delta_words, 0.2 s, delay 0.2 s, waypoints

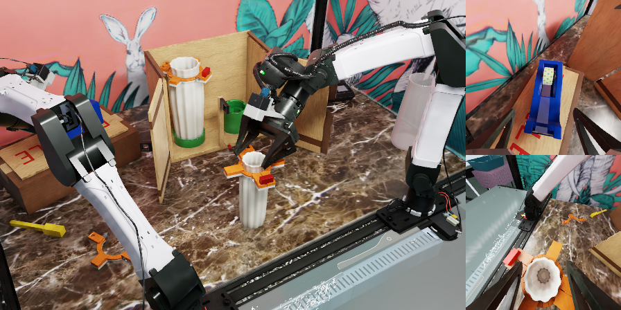R 43 610 770, -55 50 -66, -77 0 64, 67. L -415 628 933, 29 58 76, 93 -1 -36, 92. Camera 797, 0 62 78, 100 0 0

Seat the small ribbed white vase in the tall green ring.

R right 1 down 9 tipaway 0 open 1 L right 0 tipaway 0 close 1
